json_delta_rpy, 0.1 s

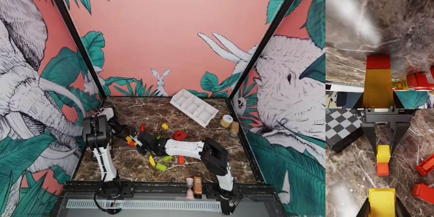R 234 197 108, 38 61 -70, 85 -52 1, 31. L 295 285 57, -30 -51 -81, 87 -49 -1, 31. Camera -113 53 894, 63 0 -77, 1 -100 1

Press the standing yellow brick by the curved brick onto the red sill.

{"right": {"position": {"x": 4.9, "y": 2.5, "z": -2.7}, "rotation": {"roll": -0.4, "pitch": -0.1, "yaw": -0.4}, "grip": 0.00}, "left": {"grip": 0.00}}
